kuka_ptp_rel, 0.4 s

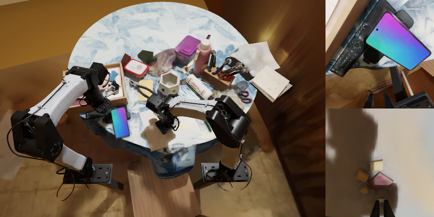R joints 52 108 70 -52 0 18, 202 -51 27, -1 -1 -100, 56 -83 0, 8. L joints -14 89 73 -75 0 23, 255 245 131, -2 1 -100, -61 -79 1, 15. Camera -127 -16 857, 48 -1 -88, -1 -100 1

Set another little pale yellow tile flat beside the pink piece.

R: PTP_REL {A1 0.18, A2 0.19, A3 -0.70, A4 0.89, A5 0.00, A6 0.18}
R: GRIP(0.0)
L: GRIP(13.9)
